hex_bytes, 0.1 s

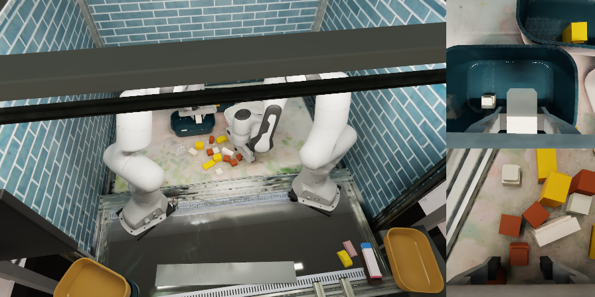R 86 1143 810, 0 100 -1, -54 1 84, 52. L -134 1096 1012, 0 100 0, 99 1 16, 31. Camera 1191, 0 81 59, 100 0 0

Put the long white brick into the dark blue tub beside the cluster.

80180583B80080080052B805809884800800800AC2
